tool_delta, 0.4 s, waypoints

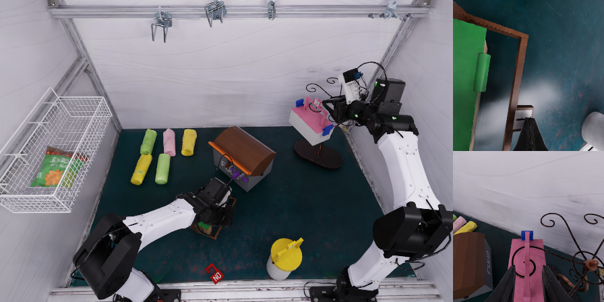R 337 490 633, -40 36 84, 90 -1 44, 30. L 8 806 375, 44 86 23, 88 -38 -28, 0. Camera 875, 0 76 65, 100 0 0

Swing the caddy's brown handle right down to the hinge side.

R500500500501500499501 L499496487503502501500
